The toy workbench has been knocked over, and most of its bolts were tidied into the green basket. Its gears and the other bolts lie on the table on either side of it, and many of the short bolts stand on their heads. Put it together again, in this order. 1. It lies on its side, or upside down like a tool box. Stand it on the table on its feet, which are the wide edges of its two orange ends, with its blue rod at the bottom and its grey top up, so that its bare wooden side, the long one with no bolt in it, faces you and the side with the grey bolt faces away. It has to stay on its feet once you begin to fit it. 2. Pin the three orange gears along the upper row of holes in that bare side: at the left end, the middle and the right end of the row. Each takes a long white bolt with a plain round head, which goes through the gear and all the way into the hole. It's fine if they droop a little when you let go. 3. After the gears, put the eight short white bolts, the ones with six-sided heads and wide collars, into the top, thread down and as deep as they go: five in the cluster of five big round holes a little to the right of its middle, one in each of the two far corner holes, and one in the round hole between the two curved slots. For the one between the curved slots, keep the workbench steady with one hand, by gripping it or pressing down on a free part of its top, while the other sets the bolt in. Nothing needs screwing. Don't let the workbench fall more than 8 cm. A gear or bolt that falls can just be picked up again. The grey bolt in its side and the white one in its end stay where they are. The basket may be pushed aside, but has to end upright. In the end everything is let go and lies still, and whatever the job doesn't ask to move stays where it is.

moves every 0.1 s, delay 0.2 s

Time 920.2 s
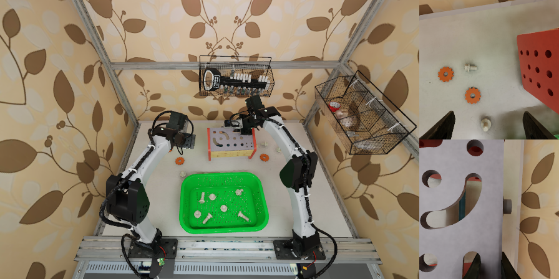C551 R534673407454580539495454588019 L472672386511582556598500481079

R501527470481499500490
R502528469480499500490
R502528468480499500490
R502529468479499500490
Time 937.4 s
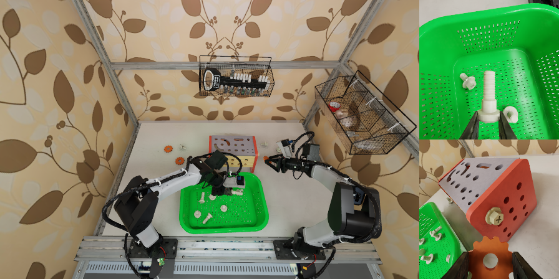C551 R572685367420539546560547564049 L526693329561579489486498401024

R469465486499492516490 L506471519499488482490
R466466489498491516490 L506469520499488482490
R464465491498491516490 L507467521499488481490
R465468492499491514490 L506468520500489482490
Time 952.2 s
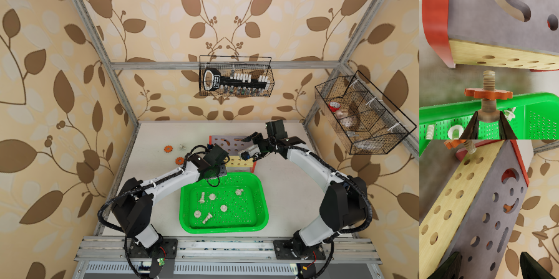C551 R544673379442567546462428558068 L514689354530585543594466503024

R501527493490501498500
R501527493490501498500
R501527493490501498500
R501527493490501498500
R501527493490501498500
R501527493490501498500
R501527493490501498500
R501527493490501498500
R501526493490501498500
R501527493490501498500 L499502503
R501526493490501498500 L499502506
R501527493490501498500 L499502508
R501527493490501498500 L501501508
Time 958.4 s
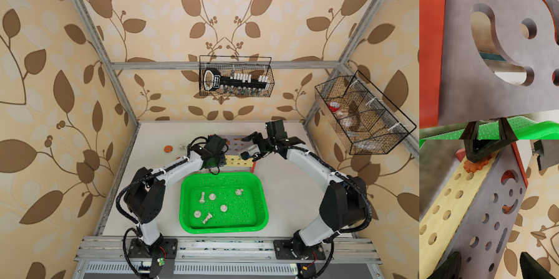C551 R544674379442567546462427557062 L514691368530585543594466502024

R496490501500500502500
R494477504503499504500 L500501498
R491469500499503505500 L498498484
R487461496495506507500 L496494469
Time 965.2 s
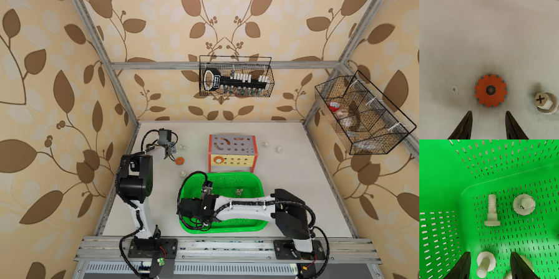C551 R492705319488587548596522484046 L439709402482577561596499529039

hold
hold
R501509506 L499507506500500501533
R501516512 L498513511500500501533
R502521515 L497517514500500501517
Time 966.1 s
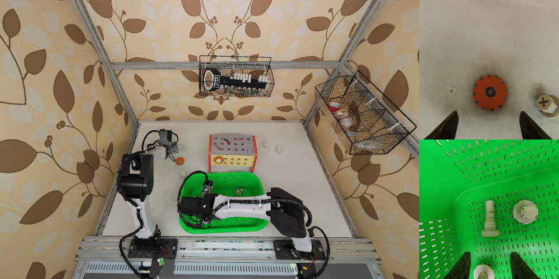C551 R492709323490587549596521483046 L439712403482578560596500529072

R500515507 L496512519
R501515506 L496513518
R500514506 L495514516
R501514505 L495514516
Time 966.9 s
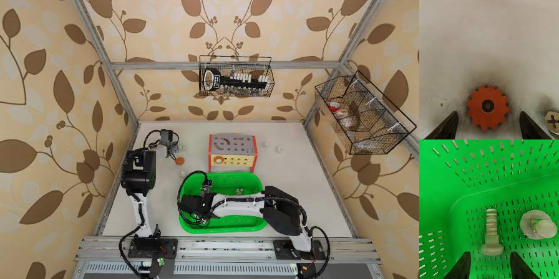C551 R491714326489586550596522484046 L439716408482578560596500529072

R503507500 L497508510
R503507500 L497508510
R502506500 L498508508
R500503500 L498505504
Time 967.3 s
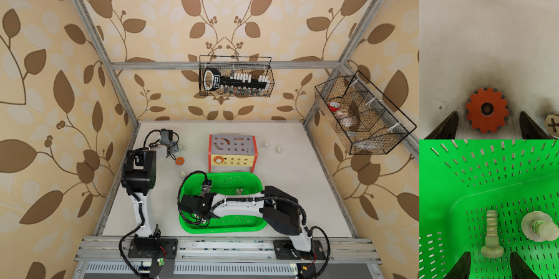C551 R492714326489586550596522484046 L439717409482577561596500529072

R499501499 L500501502
R499501499 L500498502
L500498501
hold
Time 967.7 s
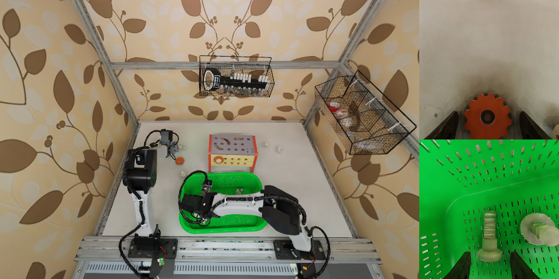C551 R492715326489587549596521485046 L438719410482577561596500528072

hold
hold
R500500500500501500460 L500500499500500500460
R500500500500501500460 L500501499500500500460
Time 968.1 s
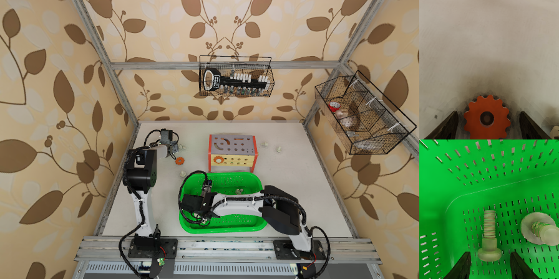C551 R492716326488587548596521485046 L438718410482577561596500528072

R500500500500501500476 L500500499500500500460
R500500500500501500477 L500501499500500500460
R500500500500501500477 L500501499500500500460
R500500500500500500477 L500501499500500500460
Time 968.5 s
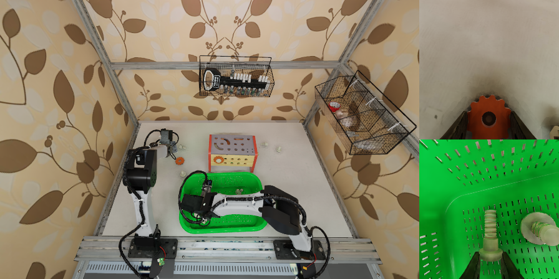C551 R492716326488587548596521485024 L438718410482577561596500528050

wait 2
R502478493 L506481490499501499490
R503456486 L513460481498502498490
R508435487500498503490 L528449470495507493490
R510418489500496507490 L541441465494511488490
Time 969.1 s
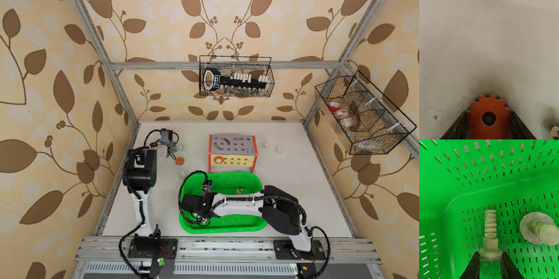C551 R492715326490587548597520484024 L438718410482577561596500528050

R510431494500496508490 L536459472494509490490
R512449502500493509490 L535476471491509489490
R514472508500489509490 L534485471488508489490
R519482513500487509490 L537479470488509487490
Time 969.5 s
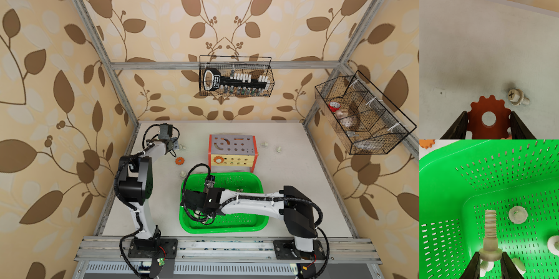C551 R494698323485587547596524486024 L447702404493579561598493519050

R515480516502485512490 L539466472490509487490
R506474516505483516490 L543458472492510486490
R502472514507482518490 L542460471491510486490
R500473514510482518490 L541465467489510486490
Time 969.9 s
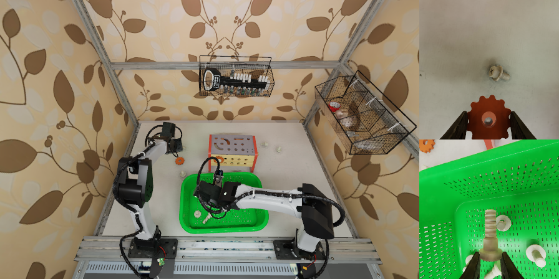C551 R503696327479587544596527492024 L456699397506585552598485512050

R499472515512482518490 L540468465488509486490
R498472515513482518490 L540469464487509486490
R497470515515482517490 L541466463487509486490
R496469515516483517490 L541464464487509486490
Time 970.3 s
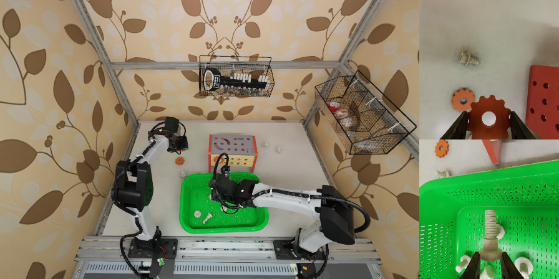C551 R509695332464583544593537506024 L468691391521587544597474504050

R496468515518483517490 L540465463486509486490
R497467515519484516490 L540466461485508486490
R498466515520485515490 L539469460484508486490
R496464515521485515490 L539473459482508486490
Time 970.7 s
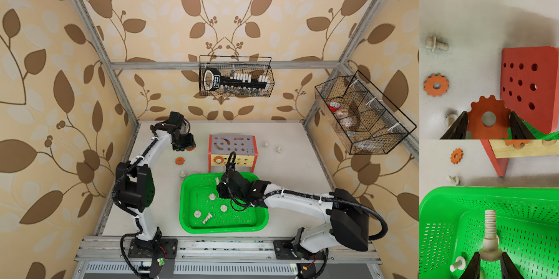C551 R513694336452575546588544520024 L479682385536587533593463498050

R497464515523485515490 L541478460481508487490
R498465514524486514490 L543484461479508487490
R498464513524487514490 L542491463478508488490
R497462513525487513490 L542496464477507489490
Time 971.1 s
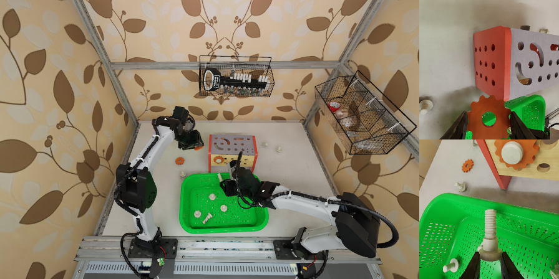C551 R517693340443566549582546534024 L491672378549584522587451494050

R497461513525488513490 L539498466478506490490
R497461512525489512490 L536497469480506490490
R496462509522490511490 L530497472483505491490
R496462508522491511490 L523500474486503494490
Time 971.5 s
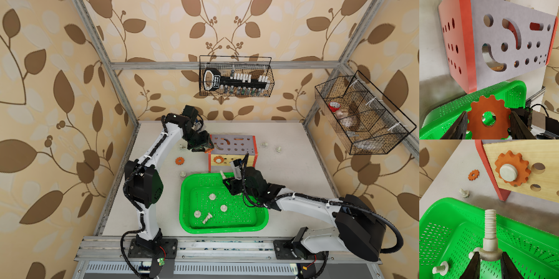C551 R520692344437556553577543547024 L503670372558581506582442494050

R496463507521492510490 L517502475488502496490
R497465506519493510490 L514504477490501497490
R496465505518494509490 L511505478491501498490
R496466504517494509490 L510504480492500498490
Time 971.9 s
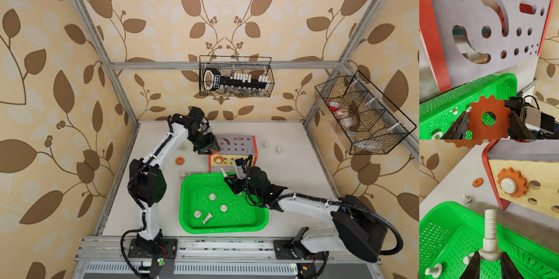C551 R521691346432549555573540555024 L510670367562578498578438496050

R497467503516494509490 L510499482494500497490
R498469503515495508490 L509497482495500497490
R498469503515495508490 L509495482496501497490
R497470502514495508490 L507491483496501497490
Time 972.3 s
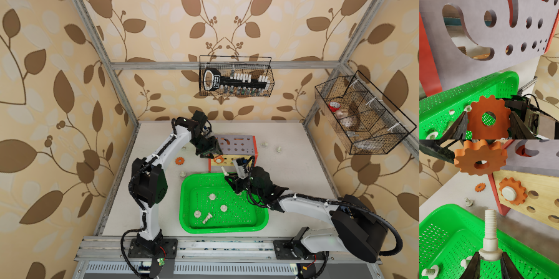C551 R522689347430544556571537560024 L512674365562579494579438499050

R496471501512496507490 L505488484497501497490
R496472501511496507490 L503487485497500497490
R496473500510497507490 L502487486497500497490
R496473500510497507490 L502488485497500497490
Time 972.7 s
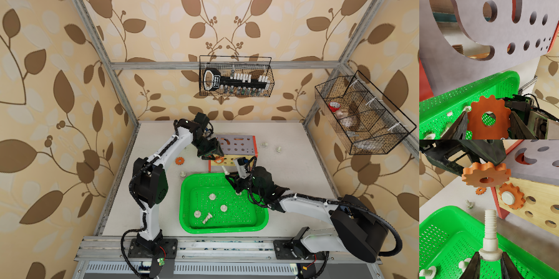C551 R522688348429541557570535562024 L514676364562578493579438499050

R496476500509498506490 L502488485497501497490
R497480500507498505490 L502489487497501498490
R498489501504499503490 L501493491497501499490
R499496500 L500499494
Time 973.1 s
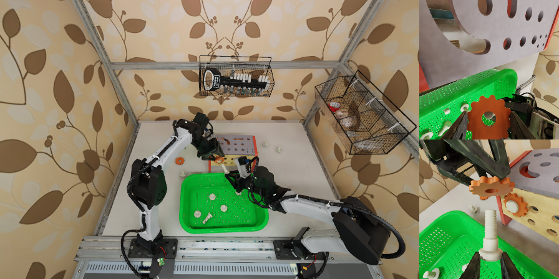C551 R521683348426534558567534566024 L514674362563577493577437500050

L499501497
R501502500
R501503500
R501502500
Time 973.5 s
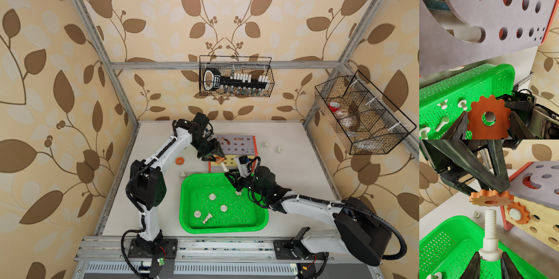C551 R521681348424531558565533568024 L514673360564577491577436501050

L501500502
L501500503
L501500502
L500501502
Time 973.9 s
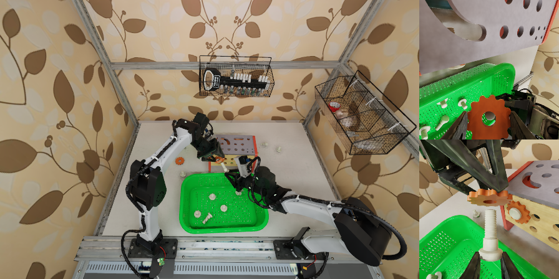C551 R521681348424531558566533568024 L514672360564577491577436501050

L500503501
L500503501
L500503501
L500503501
L500503501
L500503501
L500503501
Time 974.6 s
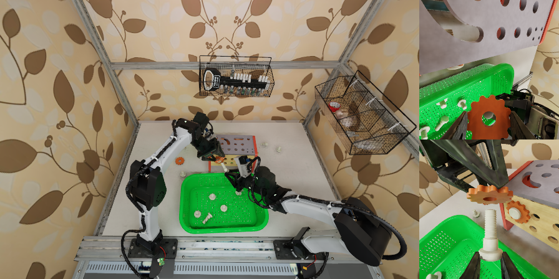C551 R521681348425531558566533568024 L514672360564576491577436501050

L500503501
L500502501
L500502501
hold
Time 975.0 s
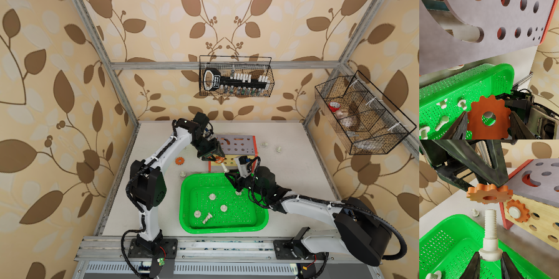C551 R521682348425532558566533568024 L514672360564577491577436501050

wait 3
L501502498
L503504496
L503504495
L503506494
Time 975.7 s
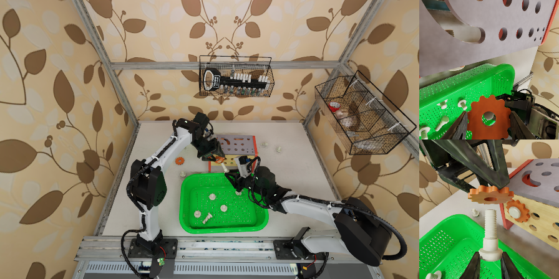C551 R521682348425532558566533568024 L514673360564577491577436501050

L502505494
L502504494
L502501494
L501498495
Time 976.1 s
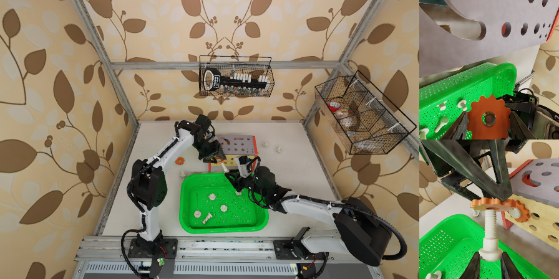C551 R521682348425532558566533567024 L516675359563577489577437501050

R499497501 L500496494
R498496501 L500494494
R499495501 L499494494
R499496501 L499494493
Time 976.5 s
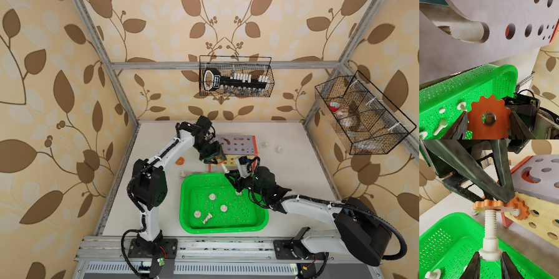C551 R521683348425533557566533567024 L516677359563577489577436501050

R498496501 L499494493
R498496501 L499494494
R499497501 L500496494
R499498501 L500500496
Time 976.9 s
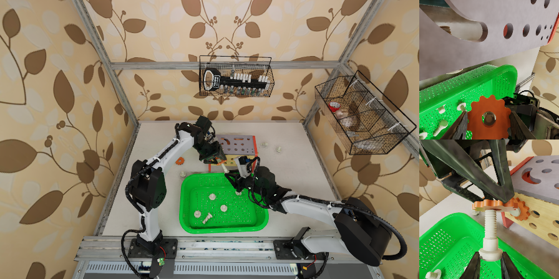C551 R521682348425533557566533567024 L516676359564577491577436501050

L500503497
L500503497
L500503497
L500503496
L499503496
L499503496
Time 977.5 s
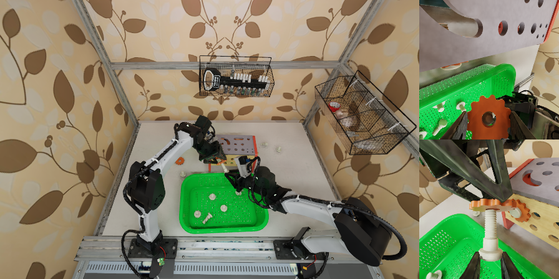C551 R521682348424532557566534568024 L516674358564577492577436500050

L499502496
R500498501 L499502496
R500498501 L499502496
R500498501 L499502496
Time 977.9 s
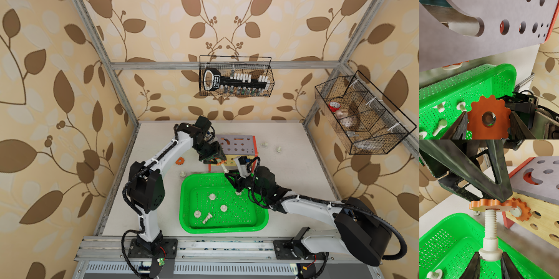C551 R521682348424532557565534568024 L516675358564577493577436500050

R500498501 L499502496
R500498501 L499502496
R500498502 L499502496
R500498502 L499502496
R500498501 L499501496
R500498501 L499501497
R500498501 L499501497
R500498501 L499501496
R500498501 L499502495
R500498501 L499502495
R500498502 L500502495
R501502500 L498500502
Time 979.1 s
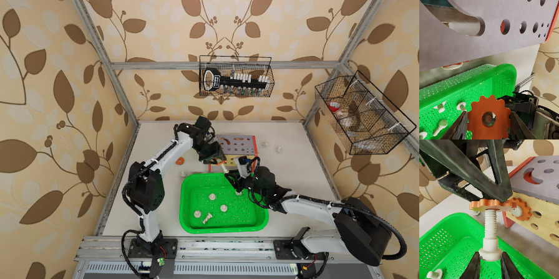C551 R521682348424532557565534568024 L516675357564577491577436501050

R502506500498500498490 L495498508503498500490
R502508499497500498490 L493497511504497500490
R502508499497500498490 L493498511504497500490
R502508499497500498490 L493498511504497500490
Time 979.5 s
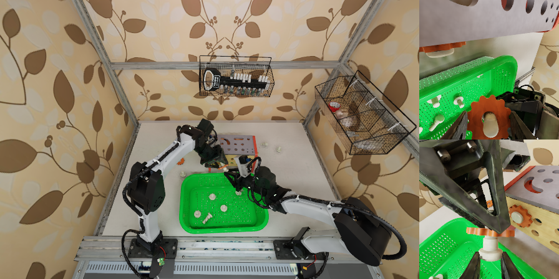C551 R520680348424528558565533569024 L518676353564576487577436501050

R502508499497500498490 L494498510504497501490
R502508499497500498490 L495498509504497501490
R503507499497501498490 L496500507503498501490
R503507500498501498490 L498501505
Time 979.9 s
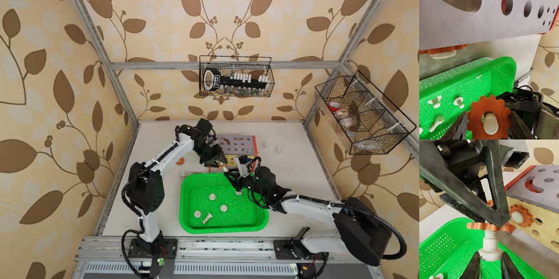C551 R520680348423529558564533569024 L517675354565575488576435501050

R502505500 L499501503
R502503500
R501502500
hold
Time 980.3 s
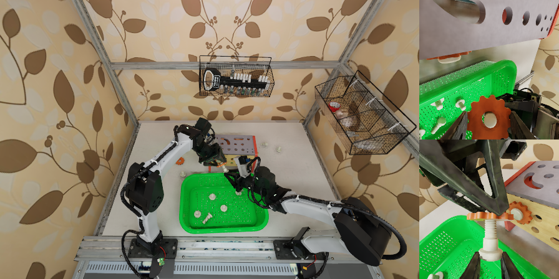C551 R520681348424531557565534568024 L516675356564576491576435501050

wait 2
L503501498
L504502497500500501490
L505504495501501501490
L506505493
L507505491502501501490
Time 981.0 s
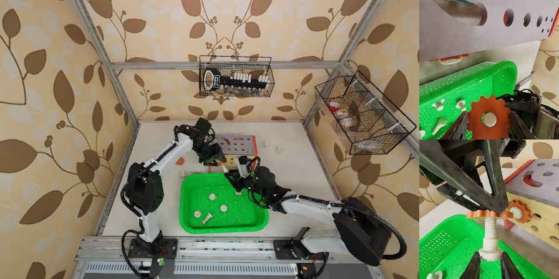C551 R521682348424532557565534568024 L516676356564576492577436501050

R500497500 L507504491
R499497501 L505503492
R499497500 L504502494
R499497500 L504502494
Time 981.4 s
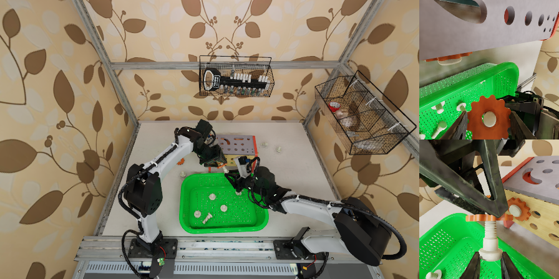C551 R521682348425533557566534567024 L517677355563577494577436499050

R499497500 L504502494
R499497500 L504501494
R499497500 L503501495
R499498499 L502501496
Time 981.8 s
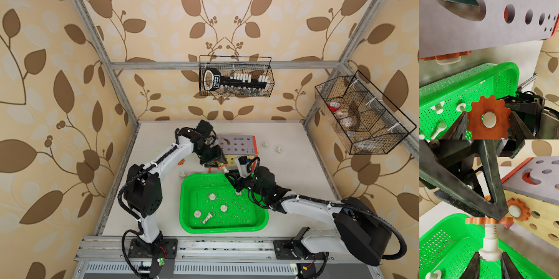C551 R521682348425532558566533567024 L517677355563577494577437499050

L500501497
L500501498
L500501498
L500501498499500500519
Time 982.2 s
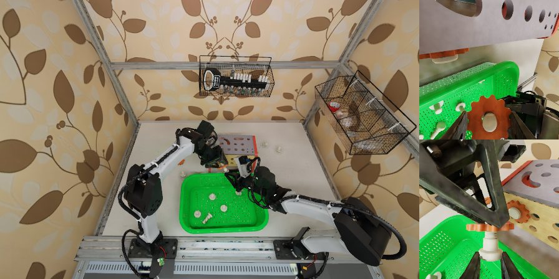C551 R521681348425531558566533567024 L518677354563577494578437499050

L500501498499500500519
L500500498499500500517
R499504497 L502496503
R499505497497498498490 L504494505503500498500
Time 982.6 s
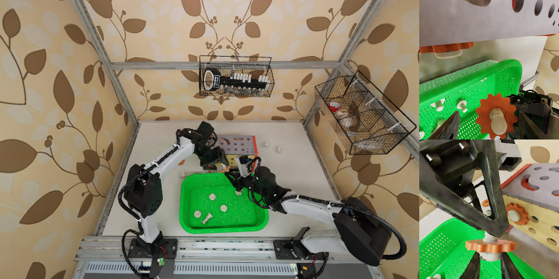C551 R521680349425529559566533567024 L517679353562578492579438501068

R499506497497498498490 L504494505503500498500
R500506497497499498490 L504494506503500498500
R500505498 L504494505503500498500
R499503498 L494484511504501498500
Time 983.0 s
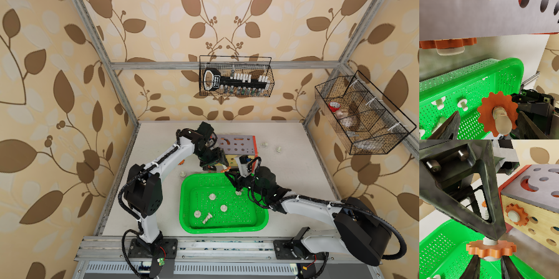C551 R521680349425530559566533567024 L517679352561579491579439501068

R499501498 L485474516505502498500
L477467518505503499500
R498497500 L478481510501503500500
R503496501497502500490 L489497501503510501500
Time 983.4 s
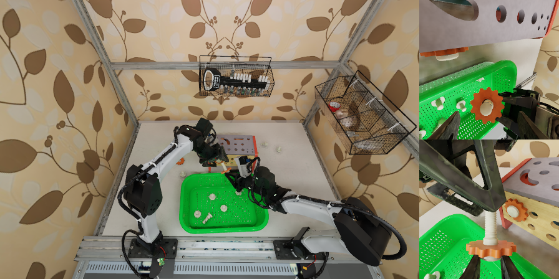C551 R521682348426533558567533567024 L515672356563577496577437497068

R508497501493504499490 L500511496506516502500
R512497501489507498490 L505511499511520501500
R515497502487509497490 L508510504515521500500
R516500502486510496490 L508508507518521500500
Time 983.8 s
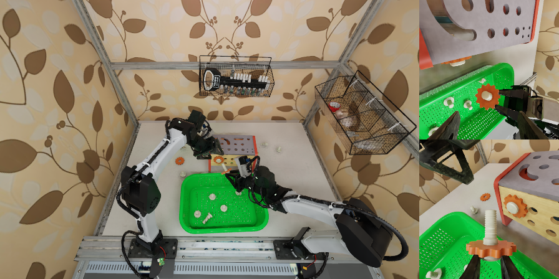C551 R522683348427536558568536564024 L511666359563577500577437487068

R518505501485511495490 L508508510520521500500
R520508501484512494490 L509508512521522500500
R521508501484513494490 L508508514522521500500
R521507501485513494490 L508509515523521501500
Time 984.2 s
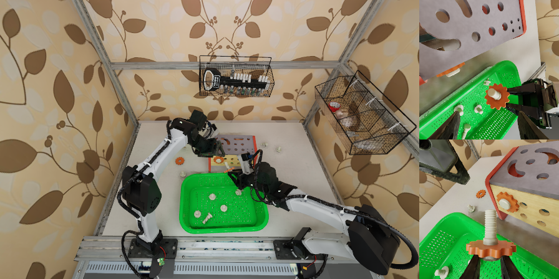C551 R525681348431545557573542554024 L512666360564577500571440463068

R521506500486513494490 L508509516523521501500
R522506500486513494490 L508509516523521502500
R522505500486513494490 L508510516523521502500
R522505501486513494490 L508509516524521502500
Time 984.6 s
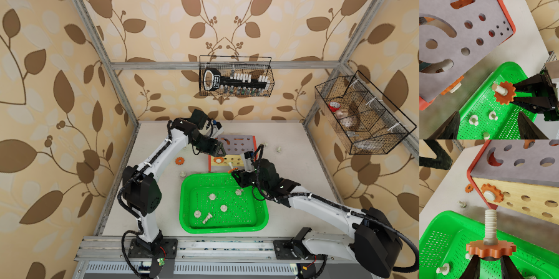C551 R530682348440556557580545540024 L514666363565575504561450439068

R522505500486513493490 L509508517525520502500
R522507499486514493490 L509508516525520503500
R522509499486514492490 L509509516524520503500
R523512499486514491490 L508510516524520504500
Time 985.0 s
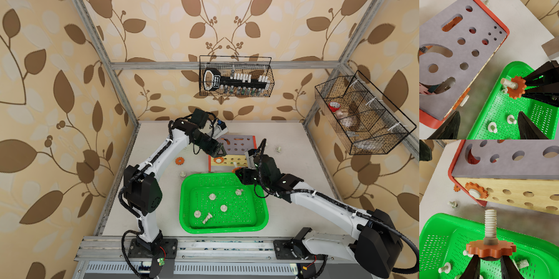C551 R534681348448565555585546525024 L516665365566574508548466419068

R523513499485514491490 L507511516524520504500
R524513498485514490490 L508511517524520504500
R524513498486514490490 L508511516524520504500
R523515502487513490490 L509512516524519505500
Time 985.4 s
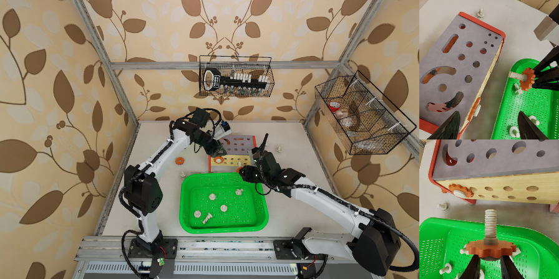C551 R539681348458574552589544509024 L517664368567573513533486407068

R522518507488512491490 L509512516524519505500
R518521514491509492490 L509513516524519505500
R513522518494506494490 L508514516524519505500
R509516513497503495490 L508515516524518506500
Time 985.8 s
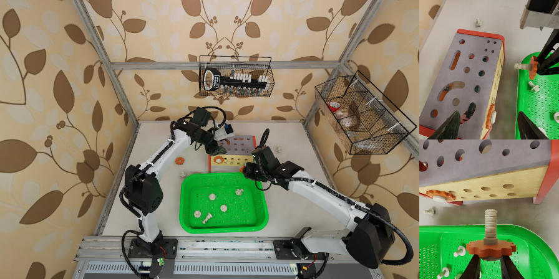C551 R544684350468582548592539494024 L519663371568571518516509402068

R505509508499501497490 L508516516524518507500
R502502505 L508516516524518507500
R501501504 L508516516524518507500
R501501504 L508517516523517507500
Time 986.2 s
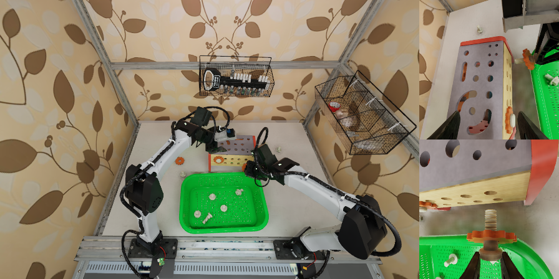C551 R546688353473585545593536488024 L521662374569569522498532405068

R501501504 L508517515523517507500
R501501503 L509516515523517508500
R501501503 L509516515524517508500
R500501502 L509516516524517508500
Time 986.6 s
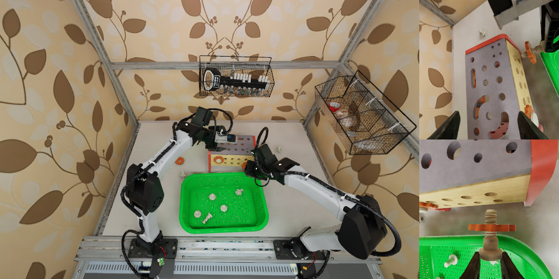C551 R546688354473585545593536489024 L522662377570566527482553417068

L508515516524517508500
L508515516524516508500
L508516516524516508500
L508520515524515509500
